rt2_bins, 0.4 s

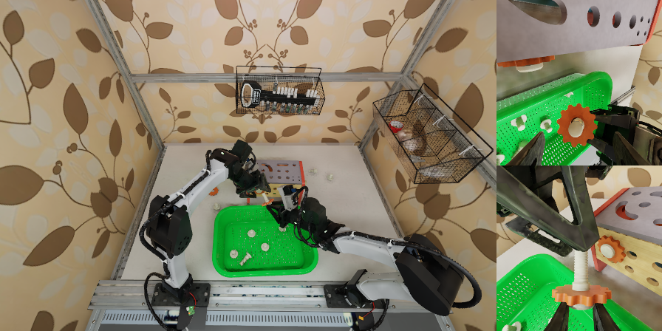R 277 -19 151, 57 75 -32, 68 -66 -33, 24. L 313 18 190, -4 -63 -78, -1 -78 63, 67. Camera -112 57 875, 63 2 -77, 1 -100 -1

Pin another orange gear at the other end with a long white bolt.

0 129 121 126 123 142 119 254 136 133 139 128 104 106 71
